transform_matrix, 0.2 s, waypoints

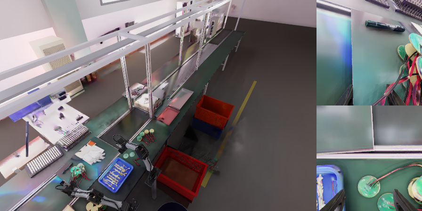R 454 -208 103, 40 1 -91, 1 -100 -1, 72. L 698 360 12, 85 -26 -46, -10 -94 33, 49. Camera -429 343 1705, 41 -61 -68, -83 -56 0
right matrix: 0.914 0.013 0.405 0.454 0.009 -1.000 0.010 -0.208 0.405 -0.005 -0.914 0.103; gripper: 0.072
left matrix: 0.518 -0.103 0.849 0.698 0.235 -0.937 -0.257 0.360 0.823 0.333 -0.461 0.012; gripper: 0.049

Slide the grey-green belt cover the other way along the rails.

right matrix: 0.914 0.013 0.406 0.454 0.009 -1.000 0.010 -0.208 0.406 -0.005 -0.914 0.103; gripper: 0.073
left matrix: 0.513 -0.135 0.848 0.699 0.230 -0.930 -0.287 0.335 0.827 0.342 -0.447 0.030; gripper: 0.048
